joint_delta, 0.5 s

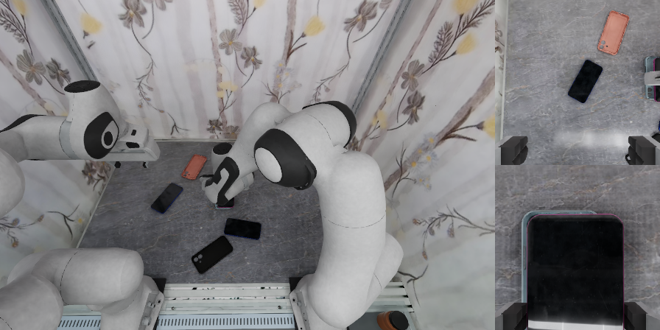R joints 37 29 2 -132 -2 161 84, 403 22 37, 0 0 -100, 2 -100 0, 71. L joints 1 -39 0 -159 0 121 44, 331 309 318, 2 1 -100, 3 -100 -1, 78. Camera -120 -43 875, 63 -3 -78, -1 -100 3

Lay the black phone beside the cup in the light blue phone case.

R507525498528499497507493
